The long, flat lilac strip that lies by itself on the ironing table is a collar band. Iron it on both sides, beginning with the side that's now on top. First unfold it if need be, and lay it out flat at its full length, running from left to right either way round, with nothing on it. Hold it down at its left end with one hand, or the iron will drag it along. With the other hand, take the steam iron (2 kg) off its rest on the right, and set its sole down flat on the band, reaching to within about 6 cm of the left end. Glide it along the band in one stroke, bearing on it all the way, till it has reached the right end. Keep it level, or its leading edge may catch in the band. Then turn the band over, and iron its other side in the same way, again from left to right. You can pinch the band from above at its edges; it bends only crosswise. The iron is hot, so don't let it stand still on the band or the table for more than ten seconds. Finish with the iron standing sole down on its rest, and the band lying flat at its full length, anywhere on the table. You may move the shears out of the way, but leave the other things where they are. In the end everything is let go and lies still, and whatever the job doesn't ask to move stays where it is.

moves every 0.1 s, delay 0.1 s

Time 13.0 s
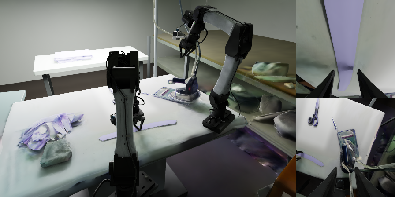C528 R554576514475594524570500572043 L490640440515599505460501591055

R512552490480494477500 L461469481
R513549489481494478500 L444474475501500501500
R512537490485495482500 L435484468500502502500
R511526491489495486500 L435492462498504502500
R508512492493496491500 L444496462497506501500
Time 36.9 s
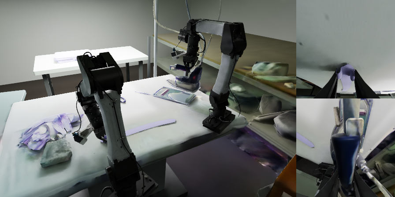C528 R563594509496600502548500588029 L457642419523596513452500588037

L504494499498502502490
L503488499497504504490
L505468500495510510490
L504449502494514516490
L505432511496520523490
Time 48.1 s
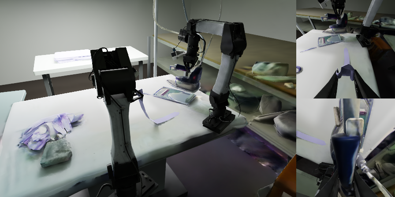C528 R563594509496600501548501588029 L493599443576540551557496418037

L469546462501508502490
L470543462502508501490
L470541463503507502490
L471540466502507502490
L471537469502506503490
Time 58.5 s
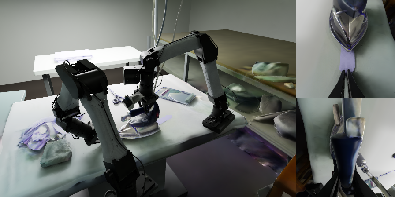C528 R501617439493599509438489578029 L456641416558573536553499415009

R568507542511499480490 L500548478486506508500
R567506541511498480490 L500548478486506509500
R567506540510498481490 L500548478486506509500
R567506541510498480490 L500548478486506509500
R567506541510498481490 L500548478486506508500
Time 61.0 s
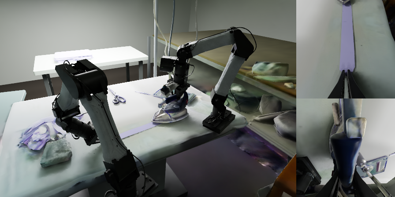C528 R541618471495599511434488574029 L456641416558573536553499415008

R520507501500499495490 L500519492495502503500
R520507501500499494490 L500510497497501502500
R520507501500499493490 L500502500500501501500
R521507501500499493490 L501495501
R521507501500499492490 L501488500
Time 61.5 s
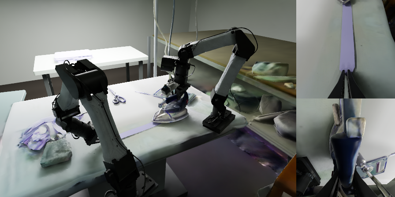C528 R541618471493599510434488574029 L456641416558573536553499415008

R519506501500499493490 L501489501
R518506501500500492490 L501491502
R517506501501500492490 L502497501
R517506500501500492490 L503501501
R516506500501500492490 L503501501
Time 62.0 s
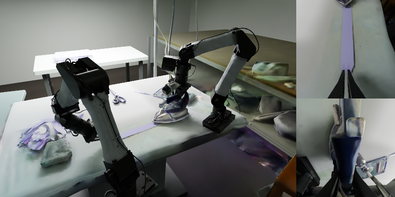C528 R542618471492599510433487573029 L455638416557574535553499415008

R515505500500500493490 L503501502
R515505500500500493490 L502501501
R515505500500500493490
R514505500500500493490
R513505500500500493490
R513505500500500493490
R512500499499500493490 L500495501500498500536
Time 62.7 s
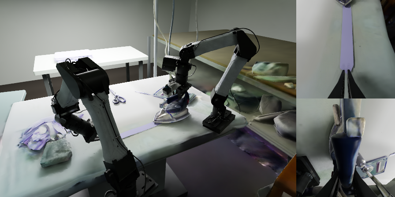C528 R542618472492599511433487573029 L455638416558574535553499415008

R510494499498500494490 L499488500500496500536
R506478498494500494490 L495473498498490501519
R501462496491500495490 L492459496496484502500
R496444499488503498490 L489453493494479504500
R486429501486506505490 L487454490492476504500
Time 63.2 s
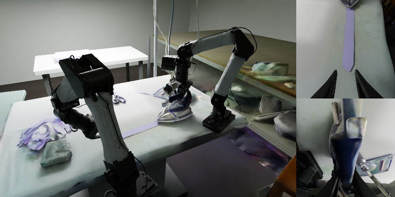C528 R547616473504600507433497574029 L455630417552576539559501419044

R482430515490515514490 L484459488490474504500
R482440527495522518490 L482462487488473504500
R488457534499526517490 L483469489490477503500
R496466534500528513490 L485476491492480503500
R499470530501529510490 L489488492494486501500
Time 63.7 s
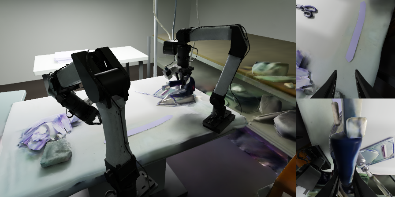C528 R550601483504600499454503589029 L450613414535583544578501437044

R497471528502530510490 L492496494495491500500
R492472528504530512490 L493499497498494500500
R487473531507531513490 L492499499499496501500
R485475533509532514490 L492499500500497501500
R484476535510533513490 L492498500501497501500
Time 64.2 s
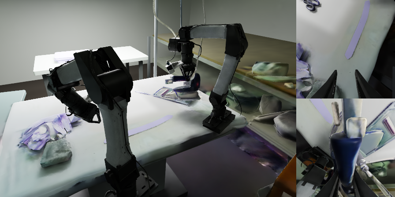C528 R558600493509600497490504599029 L450611412532585542582497443044

R485477537512534512490 L494499501
R486477539513535511490 L496499501
R487477540514535511490 L498500502
R488476542515535511490 L498500502
R487482542515533509490 L498500502
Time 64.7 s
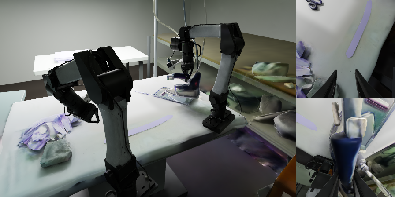C528 R562601502512599498529499596029 L448611412531585543583497445044

R487489542515532507490
R484498536513523506490
R481504530512516505490
R480504524511510505490
R481506520509507504490
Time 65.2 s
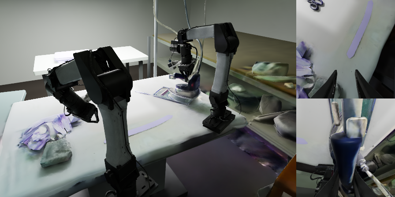C528 R562607511516599498554493584029 L448611412530585543583498445044

R484504517507505503490
R484502516506503502490
R484503516506503501490
R483509518504503500490
R481512519503503501490
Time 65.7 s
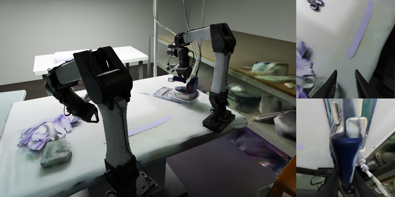C528 R561611512519598498556491582029 L448611412530585543583498445044

R481515520502503501490
R483514519503503502490
R484514519503503503490
R485513518503503504490
R486513518504502505490
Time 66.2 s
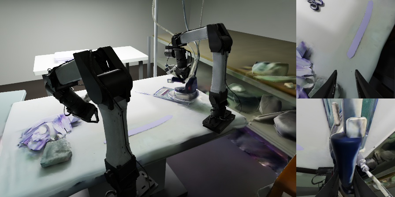C528 R559612512523597497556489582029 L448611412530585543583498445044

R486513518504502505490
R486513518504502505490
R486513518504502505490
R486513518504502505490
R486513518504502505516
R486513518504502505516
R486513518504502505514
R485511513502502505500
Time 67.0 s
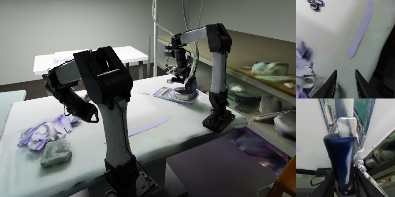C528 R560613514523597498557488581044 L448611412530585543583498445044

R485510512502502505500
R486506511503502505500
R489496507503501506500
R492488504502501507500
R495474500501501510500
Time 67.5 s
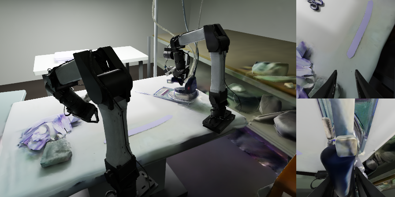C528 R558616515522598497557490581044 L448611412530585543583498445044

R497460497500501513500
R498445494502500516500
R500434491505500518500
R498425490511500521500
R494425483512499524500
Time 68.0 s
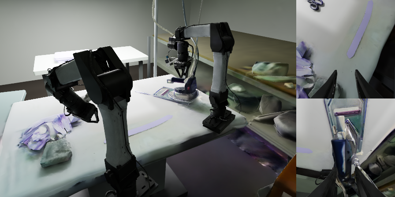C528 R557601518506600502561494579044 L448611412530585543583498445044

R490433478511498524500
R488440478510498524500
R489456481506498519500
R490469484503498515500
R492483487500498510500
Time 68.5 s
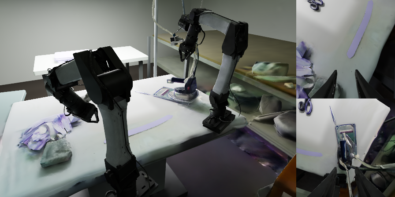C528 R555578515481596522563494577044 L448611412530585543584498445044

R493491488498498507500
R494492489498498506500
R495492489498498505500
R495492489499498505500
R495492490499498505500
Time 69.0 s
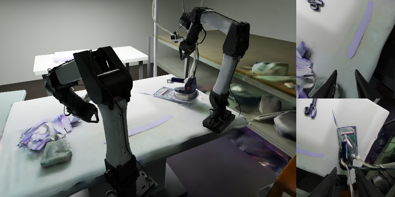C528 R554576514478595522563496578044 L448611413530585543583498445044

R496493491499498504500
R498495493499499503500
R498498496
R499500498
hold
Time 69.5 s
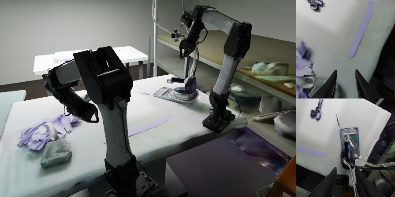C528 R553574512474594521562500579044 L448611413530585543583498445044

hold
hold
hold
hold
hold
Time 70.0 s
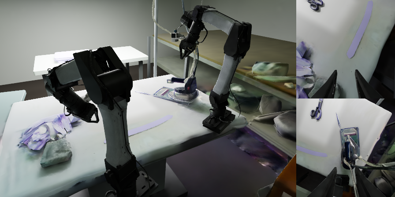C528 R553574512474594521562500578044 L448611413530585543583498445044

hold
hold
hold
hold
hold
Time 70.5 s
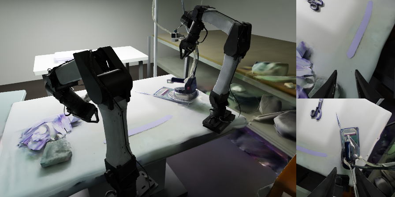C528 R553574512474594521562500578044 L448611412530585543583498445044

hold
hold
hold
